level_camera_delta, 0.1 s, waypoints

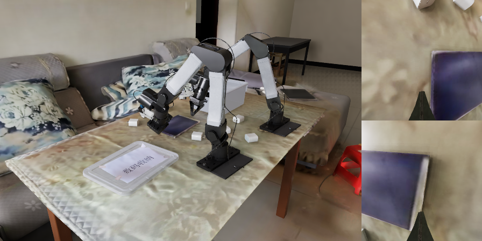R 63 518 1318, -35 93 -9, 47 26 84, 0. L -100 522 1125, -14 80 59, 59 -41 69, 0. Camera 553, 0 39 92, 100 0 0

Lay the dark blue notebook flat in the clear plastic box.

R501502504501500500500 L499499505501502500500
